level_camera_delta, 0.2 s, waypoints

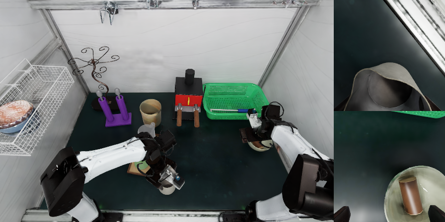R 411 693 429, 11 89 43, 99 -16 6, 93. L -9 704 220, 32 91 -27, -64 0 -76, 73. Camera 792, -1 76 65, 100 1 0

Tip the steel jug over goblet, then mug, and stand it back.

R500500500500500500501 L500506502503501499459
